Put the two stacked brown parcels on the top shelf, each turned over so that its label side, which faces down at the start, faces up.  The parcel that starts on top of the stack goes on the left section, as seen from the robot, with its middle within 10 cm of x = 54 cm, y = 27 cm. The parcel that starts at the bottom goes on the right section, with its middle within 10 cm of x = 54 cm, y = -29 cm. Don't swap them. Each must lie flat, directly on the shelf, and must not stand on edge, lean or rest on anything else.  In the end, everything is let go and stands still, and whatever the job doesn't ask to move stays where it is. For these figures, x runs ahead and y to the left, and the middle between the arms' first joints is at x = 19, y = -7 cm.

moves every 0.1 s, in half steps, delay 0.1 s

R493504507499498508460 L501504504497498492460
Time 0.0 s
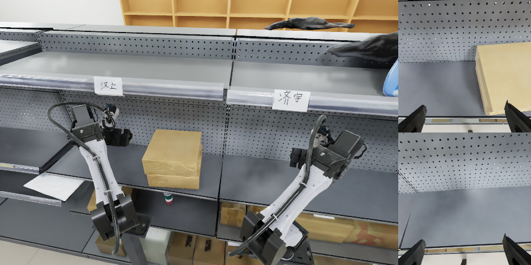C536 R594625386513555583598504481092 L419623418513553583599501484092

R486510514498494516460 L499508508494496487460
R477516524497492531460 L500516512490492475460
R473522533496490541460 L500522516487488466460
R464524540493490550460 L503526520483486456460
R456524543490488556479 L506526523481484452478
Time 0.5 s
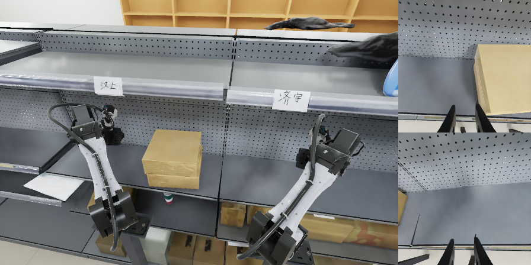C536 R590628390502558581598517486011 L418626419515557581599491489011

R450522544487490561500 L506526525480482446500
R446522547485492563500 L508526525479480444500
R440522546480494566500 L508526527477478443500
R438522546476496566500 L508526527477476441500
R436522546469500565500 L510528529475474439500
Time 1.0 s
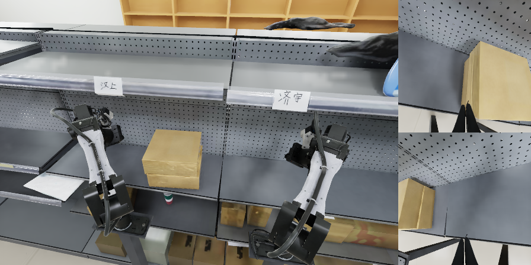C536 R581635398473564572586549489000 L418633423523563574592460505000

R432522545465502564500 L510528527475472439500
R430522543459504563500 L512528526473470439500
R430520543457506561500 L512528526470470438500
R428516543454508556500 L512530526468468438500
R426512546452508554500 L512530526466468438500
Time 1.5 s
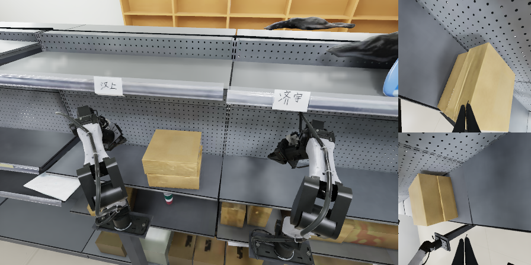C536 R568644407447566552562573471000 L418641429534568565568435533000

R426506546451510548500 L514528524467466440500
R427500550450512544500 L512528524467466440500
R425496550449514540500 L514528524465466443500
R423498552449516536500 L514528524463466443500
R421500551448516532500 L516530524461466443500
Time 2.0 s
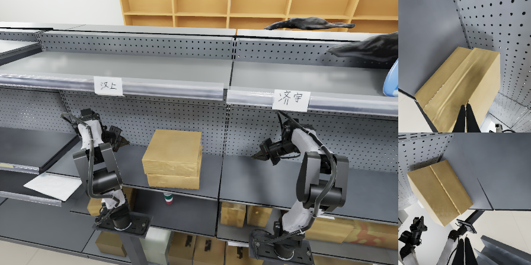C536 R554651415431566530541570441000 L419648433544569558534428561000

R421502551446516529500 L515530522461464443500
R420502549445516527500 L515530522459464446500
R418504549447516524500 L517530522459466446500
R418506547448516520500 L519530521458466448500
R418506547450516518500 L521530519458468448500
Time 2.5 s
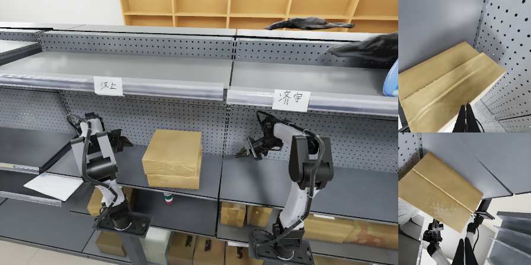C536 R538658422424564511527547416000 L420655437553568550497442582000

R418508547452516515500 L525528518458468450500
R418508545454516515500 L525530516458470450500
R420510543455516513500 L532528513456472452500
R421510540457514513500 L534526513457474454500
R423510538459514510500 L538524512457478456500
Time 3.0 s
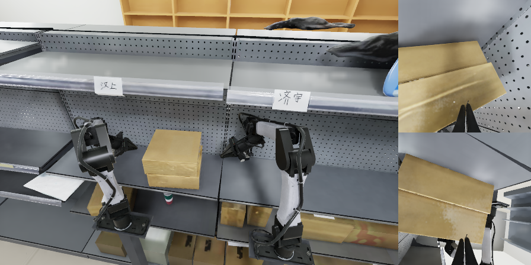C536 R523665429420560498518519403000 L424662440563565542469471591000

R427508537463514510500 L538524510457480458500
R432506535467512509500 L538522508460482462500
R436506534469510509500 L538518508462484465500
R446504530473510508500 L533514505469486468500
R452502530479508509500 L531512505471488472500
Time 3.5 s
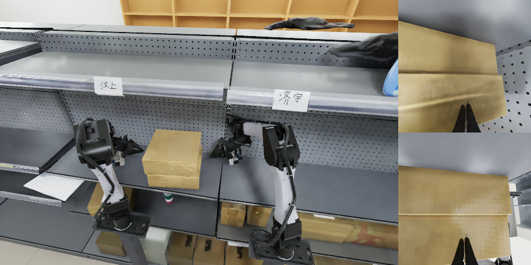C536 R511670434419557490510497401000 L430668442572561533457502590000

R467494521487506508500 L521506503481492481500
R476488516493502507500 L514500502488494486500
R484486513497500507500 L509498503495496491500
R484486513499500506500 L509498503497498490500
R486488512501500506500 L509498503499498492500
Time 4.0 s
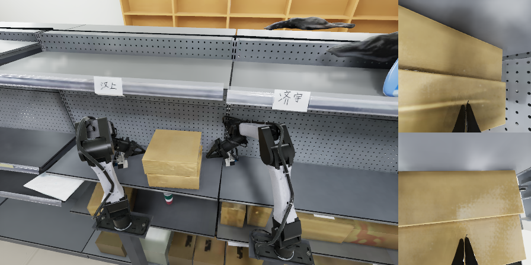C536 R508672436418556488507489401000 L432669442574559531453513588000

R486488512501500506500 L509498503499498492500
R488488512503500506500 L508498501497500494500
R492492511 L506498499
R498494512
R500496512
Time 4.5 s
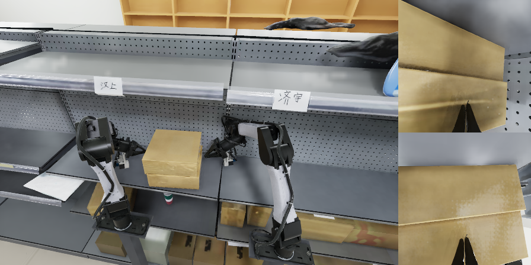C536 R506671436417554487508488401000 L433669442576557531453515587000

R500496510
R500498510
R501498508
R501498508
R501498508
R501498508
R501498508
R501498508
R501498508
R501498508
R503498508
R471494510 L521500493500500498500
R441488513504498501500 L542500483
R500500500500500500500 L500500500500500500500
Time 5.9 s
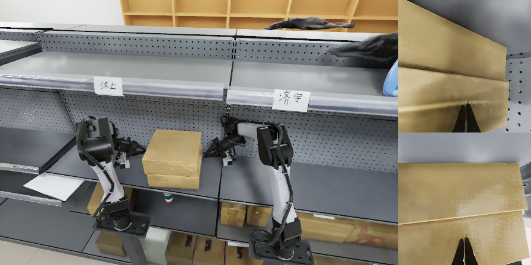C536 R505671436417553487508488401000 L435669442577557530455515588000

R500500500 L500500500500500500500
R501500496 L493500509
R503500495 L499500506507500503500
R513502494 L496500503
R523504492 L496500501
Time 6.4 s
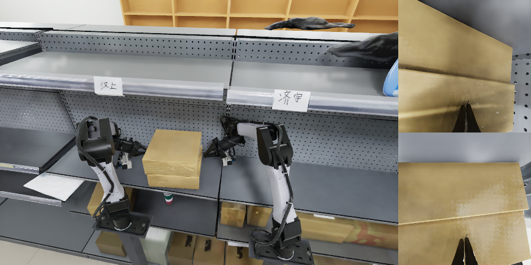C536 R505671436416553487508488401000 L437669442577557529455516588000

R521504493
R521504493
R519502493505502491500
R515502494512504484500
R514500496519504479500
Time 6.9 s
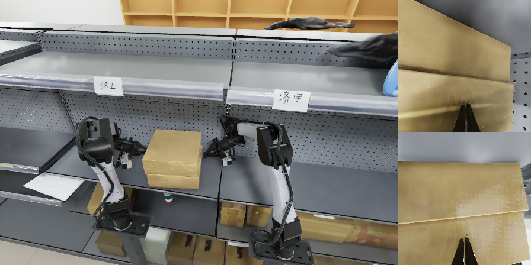C536 R505671436417554487509490401000 L437669442577557529455515588000

R509492495526506474500
R510484488523506476500
R500500500500500500500
R500500500500500500500
R500498488494498503500
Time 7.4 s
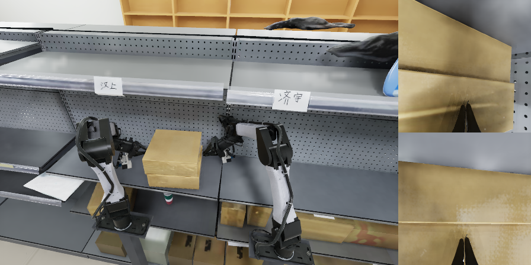C536 R504672440420559494507500400000 L437669442577557529455515588000

R503502491
R503504491
R503504491
R505504491
R507504479493500497500
R507504465491498495500
R507504465491498495500
R509502456493500491500
R512502448492500487500
R512502448492500487500
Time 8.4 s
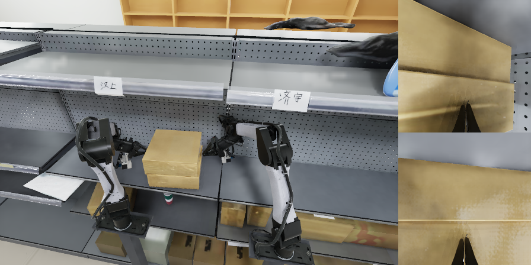C536 R504672440419558493508499400000 L437669442577557529455515588000

R512492458498502484500
R507486467504504483500
R502484471505504483500
R498482476507504483500
R502486471502502486500
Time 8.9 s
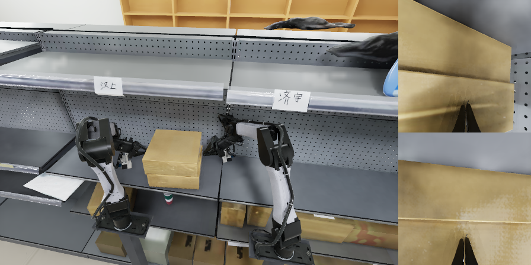C536 R504672440422563497506502400000 L437669442577557529455515588000

R504484471500502488500
R504480473501500492500
R504480471501500494500
R503478469501498494500
R503480469499498494500
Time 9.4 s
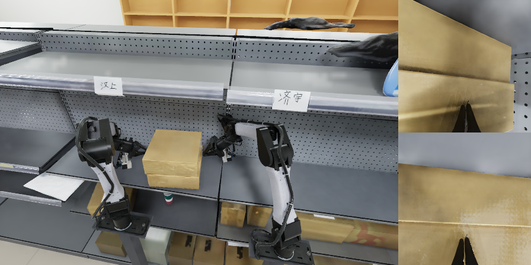C536 R504672440424565499505503400000 L437669442577557529455515588000

R504482471
R503492481
R504506485
R504516489
R503514491
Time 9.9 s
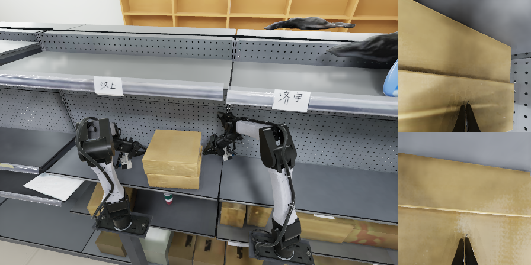C536 R504668438425566499505504400000 L437669442577557529455515588000

R501506496
R500504498
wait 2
R478502501 L509498491500502498500
R456500503 L515494479497502496500
R442488491503492508500 L527482480500506488500
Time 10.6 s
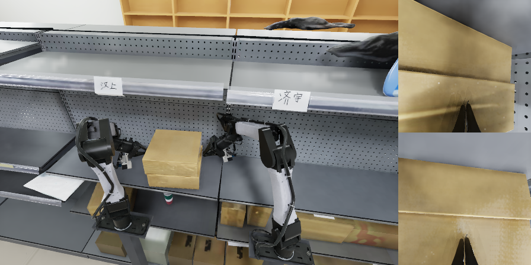C536 R503669436426567497506503400000 L437669441577557529455515588000

R439474485504486516500 L538472486503510481500
R453460483517480518500 L549452490514514476500
R452444475527474520500 L561428491528520469500
R471418470549472519500 L575400485546526471500
R490392461565472516500 L588380479560532471500
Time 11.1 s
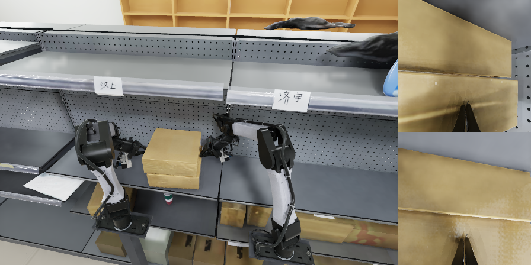C536 R501669435427568499509508401000 L438666441576556533456507590000

R508366458575478517500 L601372456564536470500
R521352462580486518500 L606372437562538470500
R529356453578490520500 L608386415556542471500
R534366444576494521500 L610394398552546472500
R531384426574492519500 L602412385551548476500
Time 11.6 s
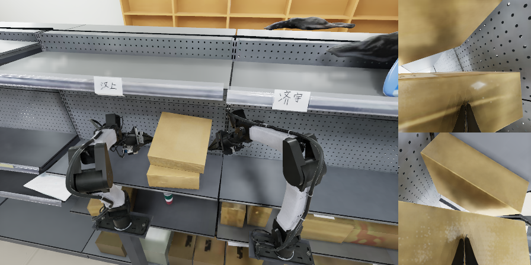C536 R512651429428563530509552415000 L449645437580537547469460586000

R527396415572492519500 L595424380550548480500
R520410404572488519500 L583440380550544484500
R514420395569484518500 L574452386551542488500
R507434388569480516500 L564464387551538490500
R502444382571478513500 L555472395551536492500
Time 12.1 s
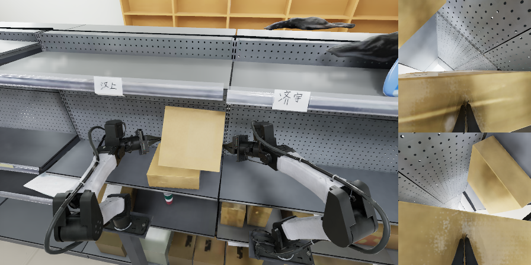C536 R525635414429534562499587451000 L462632420588513546480423561000

R496456381570474510500 L547476398551534492500
R496464383570474506500 L542476401553534492500
R491466388571472503500 L534476406553532490500
R490462392573472501500 L529472409553530488500
R488448397575474499500 L520444406554530486500
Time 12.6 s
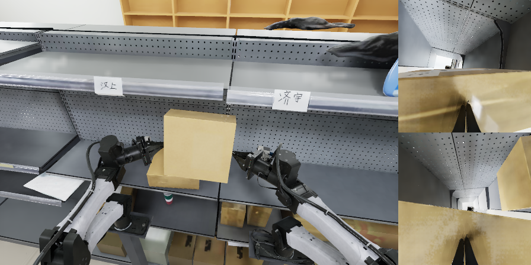C536 R531626393427495568492600499000 L468624402593487534480404519000

R486434397574474497500 L514420403556528483500
R478404396576470496500 L509402412552526482500
R470386397574466495500 L507394424548524481500
R465378400570466493500 L505380426547524479500
R464366394572466493500 L505376424545526479500
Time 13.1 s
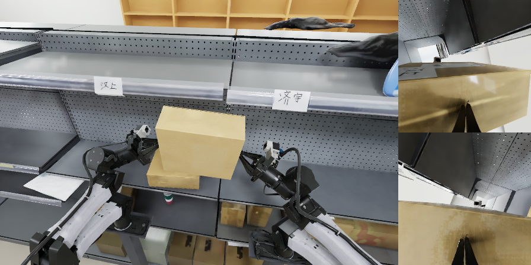C536 R531608376423462552487588545000 L469604384592462510464409479000

R461368401565466490500 L505382428542528482500
R456380414559468487500 L506382434542528483500
R451384431552472486500 L508382444541526490500
R447388443548476485500 L509384454540524494500
R448392463546488483500 L515388479540508498500
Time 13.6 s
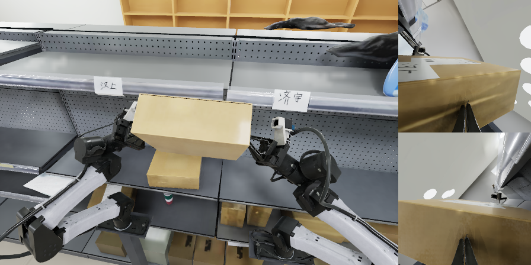C536 R529577357419445519474563573000 L467577367582448477443429459000

R451394483544500481500 L521390503538494498500
R457396513546520481500 L522390525542476498500
R459396539546534483500 L522390539546466495500
R463402562544548481500 L520396554550454494500
R464408582539556480500 L520400564550446496500
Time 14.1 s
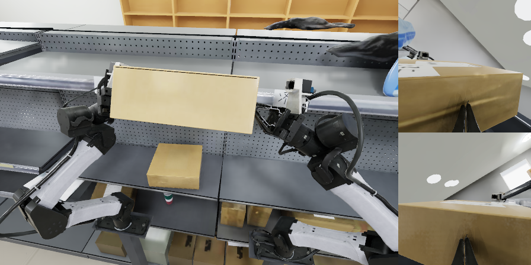C536 R528550350416446507482540590000 L466550363581451468444449435000

R466418596537560478500 L521412572549442501500
R466426608533562477500 L517420572549442503500
R464446621528562471500 L513436573552442508500
R461460631523562468500 L509446575552442512500
R459482642521560464500 L506464582552442520500
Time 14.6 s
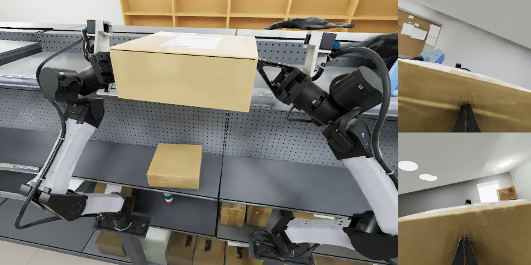C536 R529531360416452526520518596000 L467531374590458490476469408000

R458496650518558461500 L505478584552444524500
R452518661515554455500 L501494589553450530500
R448530664515548451500 L499502589558454536500
R437548667512542446500 L493516598559458540500
R428558667510534444500 L489524601565460543500
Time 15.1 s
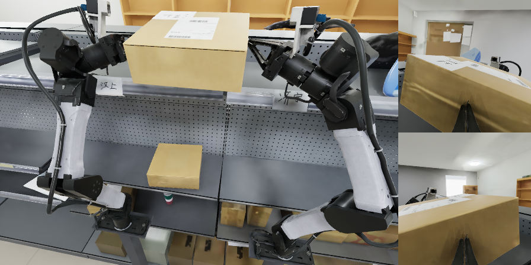C536 R528527382423466554558499582000 L466528395594472522518485403000

R416570667510526444500 L481534602566466547500
R410580665510520444500 L478536596569470552500
R405592662508514446500 L472544593567476553500
R406594656508510448500 L472542581569482554500
R412596639503504455500 L477550562560492551500
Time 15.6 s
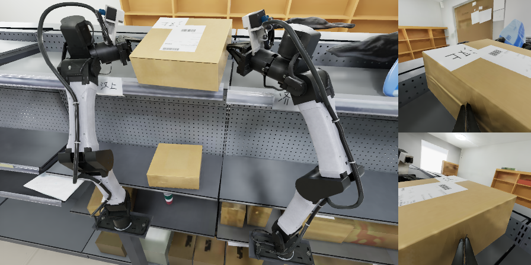C536 R518538411431487571571475566000 L458540427587492548549511413000

R418596624502500459500 L486554553552502551500
R424586588497492468500 L503540522536512537500
R435566548495484479500 L518520497526520522500
R444546521494482487500 L523504476516520512500
R448546518491482491500 L521504479505518503500
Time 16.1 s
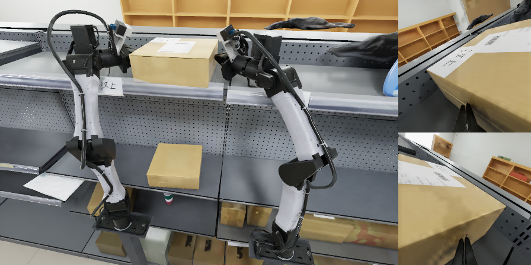C536 R513550429437500578572462558000 L451551442581504558553535423000

R487524520495500495500 L496510513498498502500
R528502522500516500500 L468518545494478501500
R526502522500514500500 L468518543494478501500
R521500519500512500500 L475514538496482501500
R516494514502508500500 L484506525498488502500
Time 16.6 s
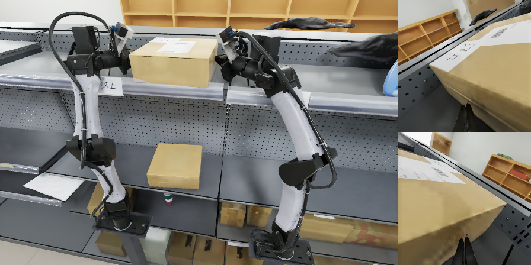C536 R513552430438502579572461557000 L449553444579506562556535425000

R516494512502508500500 L486504516498492502500
R516490512504508501500 L488502514500494500500
R514488510504506501500 L490500516
R512490510504506501500 L492504515
R507490507 L494508511
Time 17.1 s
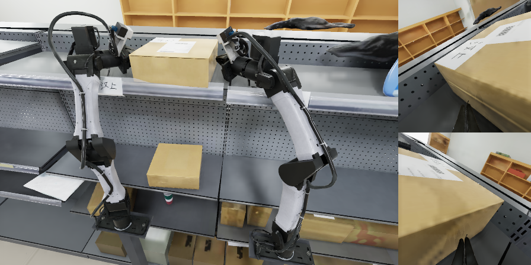C536 R514552431440502580573461556000 L448552445577506564558536427000

R503494506 L496508511
R501498504 L497508509
R499502506 L499504506
R497506507
R495508505
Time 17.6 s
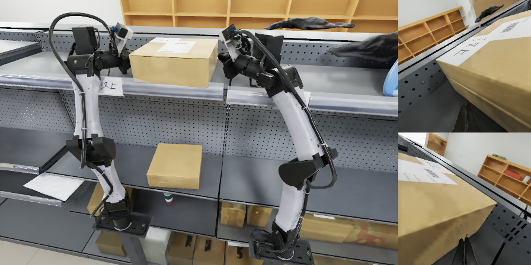C536 R516550431442500581575461554000 L448553447576506565559535427000

R495506505
R496506503
R496504503
hold
hold
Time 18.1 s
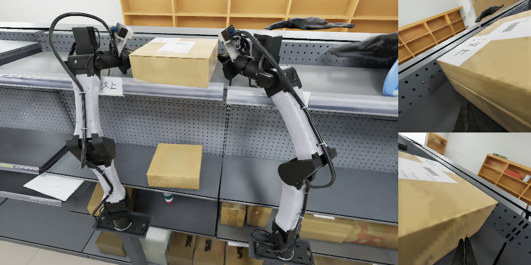C536 R515551432442501581575461554000 L448553447576506565559536427000

R497500478498496500500 L497480478492498489500
R496498458496492499500 L491460455485494478500
R498498448496490499500 L491448443484494474500
R492484420500484500500 L496456420482494476500
R488474395503478504500 L498474407478494477500
R485476387500474502500 L499480399481494479500
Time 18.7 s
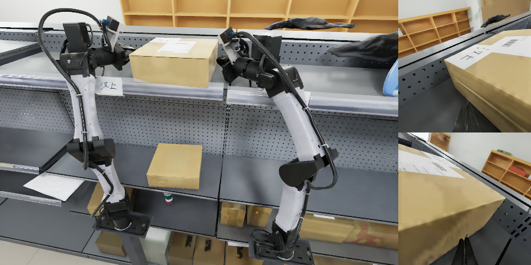C536 R514552427439505579572461558000 L444549441572505569567519429000

R481486392498474502500 L509478385487494484500
R473492401498474502500 L518480376492496485500
R475496419496478501500 L521482398497498490500
R479500441496484501500 L527490415495508491500
R479496457498490502500 L529498437492514489500
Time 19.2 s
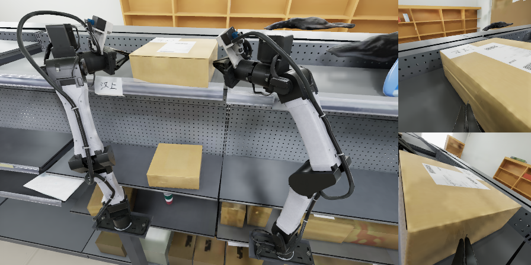C536 R510550410429505570563461567000 L443547423566505575575504433000

R466506473496490503500 L533496448492526489500
R452520489492490501500 L539494452492536489500
R441530509492492499500 L527488464499532494500
R429538523490494500500 L513486476506524497500
R411536530492492501500 L495486483510512500500
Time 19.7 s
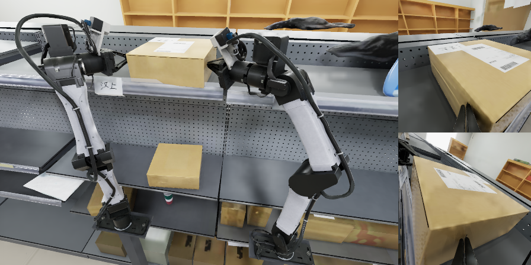C536 R505550408427504568562461568000 L443548421572506569570493429000

R406534531494492503500 L489484481513504504500
R398528524497490505500 L481482479515498508500
R393522516499488506500 L475482482518496509500
R386524511499484508500 L472482478518494511500
R386524509499484508500 L474482476516492512500
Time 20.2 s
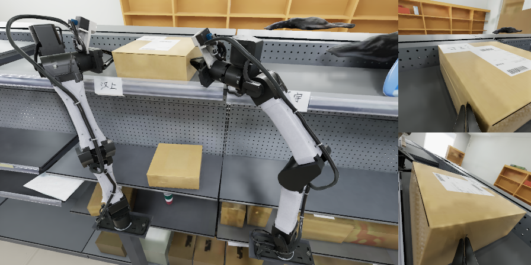C536 R491549414427496569565462566000 L429548427559505580580493441000

R413524499497486505500 L501482469516502512500
R410526495497486505500 L504482471516502512500
R402524495499484508500 L494482475514500514500
R388526497502482510500 L486484478512498512500
R391532498501484508500 L489484479512500512500
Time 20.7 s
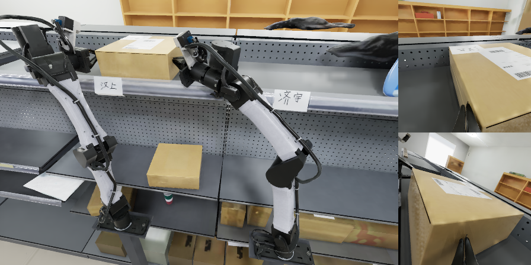C536 R477549418426487566566464566000 L415548428544504590590497457000

R404532492501484506500 L501484480512506514500
R411532487498484502500 L513482478512508514500
R436534490498486498500 L523484480510508513500
R454532489497488494500 L530486483507508509500
R474522490497492494500 L519492491505502507500
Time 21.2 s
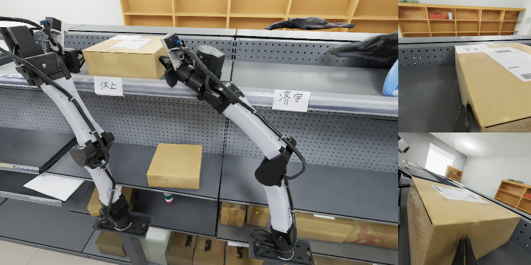C536 R467548420427478564567466566000 L405548429536504593593498464000

R487514492497494496500 L505496495503498506500
R495506493498496498500 L496502501500492502500
R501502494498498498500 L488504504498490500500
R505500493500500498500 L490504502498490500500
R509494493500500500500 L492502499498490500500
